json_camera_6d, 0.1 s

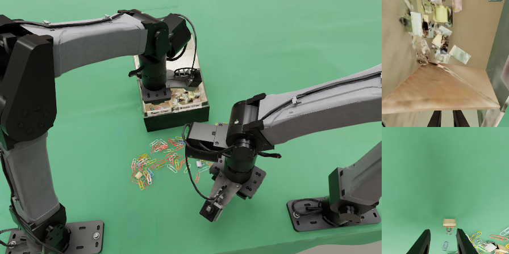R 101 142 621, 5 57 82, -80 -47 38, 35. L -93 -76 707, -8 38 92, 21 91 -36, 17. Camera 622, 0 -57 -82
{"right": {"position": [0.101, 0.142, 0.621], "rotation": [-0.597, 0.675, -0.433, -0.801, -0.466, 0.377], "gripper": 0.035}, "left": {"position": [-0.093, -0.076, 0.707], "rotation": [0.975, -0.161, 0.151, 0.206, 0.911, -0.357], "gripper": 0.017}}

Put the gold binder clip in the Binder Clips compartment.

{"right": {"position": [0.090, 0.144, 0.630], "rotation": [-0.591, 0.669, -0.452, -0.807, -0.486, 0.336], "gripper": 0.034}, "left": {"position": [-0.103, -0.087, 0.662], "rotation": [0.968, -0.199, 0.152, 0.241, 0.910, -0.338], "gripper": 0.016}}
